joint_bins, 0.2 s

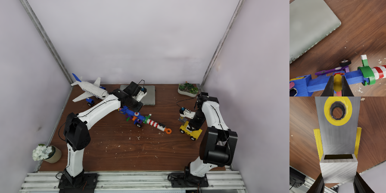R joints -13 92 74 -73 -1 -63, 268 -365 125, -2 0 -100, 76 -65 -2, 46. L joints -40 117 107 -51 0 1, 392 -22 165, 38 -32 -87, -65 -76 0, 14. Camera -120 -53 896, 63 -1 -78, -1 -100 1

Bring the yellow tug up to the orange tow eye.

137 108 107 130 128 125 87 128 128 128 128 128 128 35
